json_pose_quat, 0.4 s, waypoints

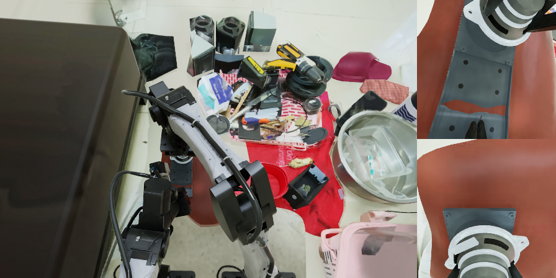R 335 80 43, -3 -1 -100, 0 -100 1, 36. L 232 86 16, 63 -21 -75, 13 -92 37, 0. Camera 38 18 760, 43 -1 -90, 1 -100 2
{"right": {"position": [0.335, 0.080, 0.043], "rotation": [0.006, 1.000, 0.002, -0.013], "gripper": 0.036}, "left": {"position": [0.232, 0.086, 0.016], "rotation": [0.158, 0.926, 0.122, 0.319], "gripper": 0.000}}

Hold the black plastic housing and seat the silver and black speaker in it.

{"right": {"position": [0.335, 0.083, 0.019], "rotation": [0.020, 0.999, 0.002, -0.033], "gripper": 0.023}, "left": {"position": [0.230, 0.086, 0.012]}}
